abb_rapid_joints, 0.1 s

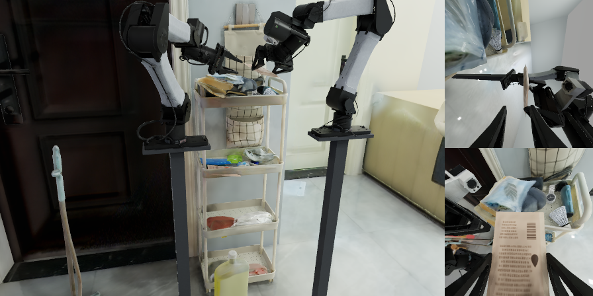R joints 95 69 61 -60 48 79, 104 -32 448, 72 32 -62, 21 -95 -24, 84. L joints -27 51 38 -26 57 -49, 146 55 456, 0 -94 -34, -15 -33 93, 37. Camera -979 349 574, 92 -20 -34, -21 -98 0
T_ROB_R: MoveAbsJ [95.2,69.2,61.4,-59.7,48.4,78.5], vmax, fine, tool0;
T_ROB_R: g_MoveTo 84.4;
T_ROB_L: MoveAbsJ [-27.4,51.1,38.5,-25.6,56.8,-48.7], vmax, fine, tool0;
T_ROB_L: g_MoveTo 37.2;

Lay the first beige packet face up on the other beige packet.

T_ROB_R: MoveAbsJ [94.9,69.8,62.1,-60.8,49.4,76.6], vmax, fine, tool0;
T_ROB_R: g_MoveTo 79.6;
T_ROB_L: MoveAbsJ [-32.5,53.0,36.7,-12.7,55.9,-55.6], vmax, fine, tool0;
T_ROB_L: g_MoveTo 37.4;
